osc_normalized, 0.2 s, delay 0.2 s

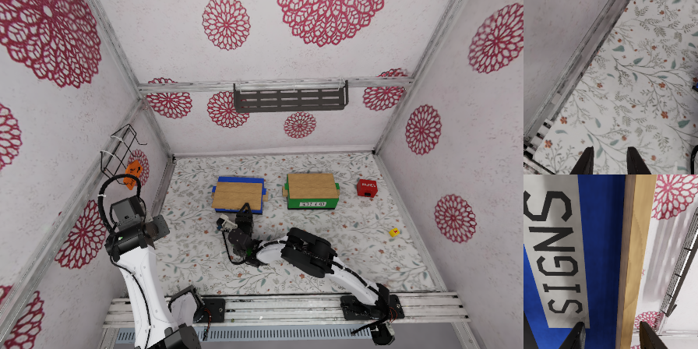R 362 130 85, 99 -10 -1, 1 1 100, 43. L 207 422 228, 50 27 -82, 49 -87 1, 29. Camera -115 52 888, 64 1 -77, -2 -100 -3

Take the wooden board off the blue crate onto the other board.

[0.001, -0.003, 0.001, 0.000, 0.000, 0.000, 0.07, 0.000, 0.000, 0.000, 0.000, 0.000, 0.000, 0.39]
